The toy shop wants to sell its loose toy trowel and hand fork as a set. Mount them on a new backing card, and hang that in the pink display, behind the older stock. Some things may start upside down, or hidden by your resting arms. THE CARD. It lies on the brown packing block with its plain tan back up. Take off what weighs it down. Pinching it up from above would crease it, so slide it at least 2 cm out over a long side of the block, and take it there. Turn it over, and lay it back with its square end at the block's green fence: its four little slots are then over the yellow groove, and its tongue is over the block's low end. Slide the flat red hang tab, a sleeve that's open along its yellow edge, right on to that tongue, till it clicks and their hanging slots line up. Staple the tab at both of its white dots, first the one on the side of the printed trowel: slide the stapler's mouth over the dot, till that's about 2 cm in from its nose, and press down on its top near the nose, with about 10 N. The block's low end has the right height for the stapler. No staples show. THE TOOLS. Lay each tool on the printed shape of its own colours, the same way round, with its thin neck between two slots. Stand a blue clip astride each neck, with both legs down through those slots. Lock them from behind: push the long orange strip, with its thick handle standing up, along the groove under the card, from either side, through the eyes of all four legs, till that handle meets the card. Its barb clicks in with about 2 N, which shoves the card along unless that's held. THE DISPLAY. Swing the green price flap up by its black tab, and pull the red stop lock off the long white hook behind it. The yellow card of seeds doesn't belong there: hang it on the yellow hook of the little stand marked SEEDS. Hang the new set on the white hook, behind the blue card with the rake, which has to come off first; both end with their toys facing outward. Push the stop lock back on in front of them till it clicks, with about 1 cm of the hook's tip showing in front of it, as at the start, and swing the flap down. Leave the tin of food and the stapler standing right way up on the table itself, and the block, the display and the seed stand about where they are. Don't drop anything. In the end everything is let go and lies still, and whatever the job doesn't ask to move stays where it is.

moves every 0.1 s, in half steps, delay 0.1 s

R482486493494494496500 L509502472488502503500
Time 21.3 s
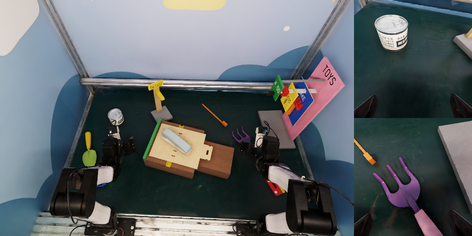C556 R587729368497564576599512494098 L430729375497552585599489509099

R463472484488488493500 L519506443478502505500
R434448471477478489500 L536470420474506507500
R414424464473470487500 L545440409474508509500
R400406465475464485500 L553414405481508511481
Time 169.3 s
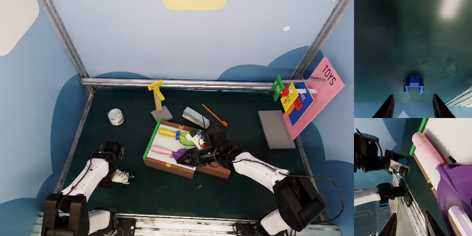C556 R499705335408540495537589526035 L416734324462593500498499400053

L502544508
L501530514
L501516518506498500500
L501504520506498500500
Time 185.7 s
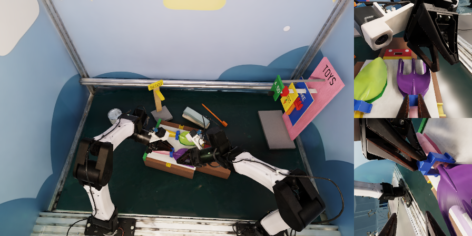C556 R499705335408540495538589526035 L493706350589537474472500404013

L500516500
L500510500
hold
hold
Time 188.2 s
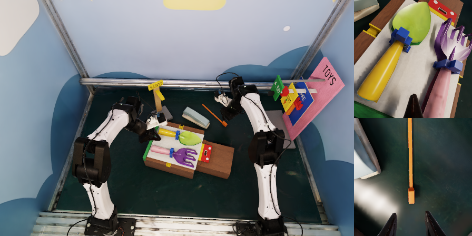C556 R561725402486598517579501561035 L478713366567574491516474405000

R510522501 L500510508
R512518499 L500510508
R514520493494502496500 L500508506
R513520489492502496500 L500508504
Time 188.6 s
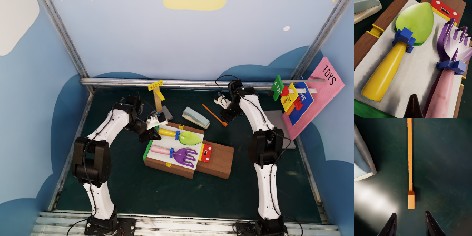C556 R561728403487598517579500561035 L478713367566575493517475405000

R509520489494502498500 L500506500
R505520490494500498500 L500504498
R505518490494500498500
R504506496
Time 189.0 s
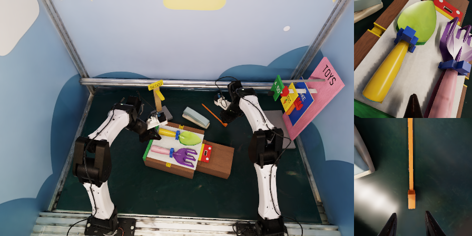C556 R561729402488598516579500561035 L478714367566575493518475405000

R504504498
R502504498
R502504498
R502504498
R502504498
R502504498
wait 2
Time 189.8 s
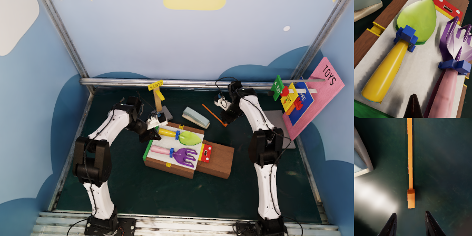C556 R562730402488598515579500561035 L478714367566575493518475405000

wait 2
R498530502496498500500
R498560502494498500500
R498556506498498500500
R498538508504500502500
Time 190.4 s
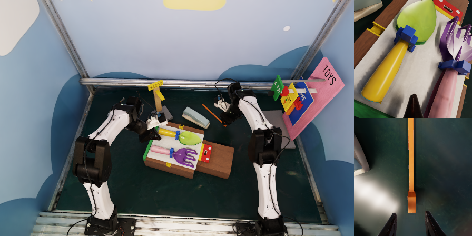C556 R562735401489599512579502561035 L478714367566575493518475405000

R499508514508500502500
R497490518512500501500
R497482518512500501500
R497482514510500501500
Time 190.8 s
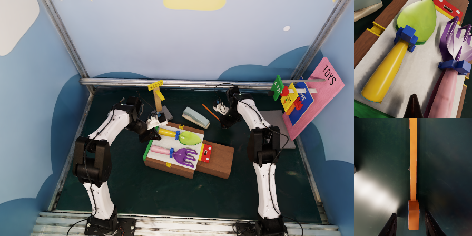C556 R562740401489599511579502561035 L478714367566575493518475405000

R499480512508500502500
R499478510506500502500
R498478508
R498480506
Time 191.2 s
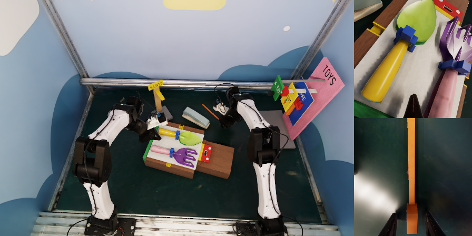C556 R562741402489599512579502561035 L478714367566575493518475405000

R498480506
R498480506
R498480506
R498484506
R500490502
hold
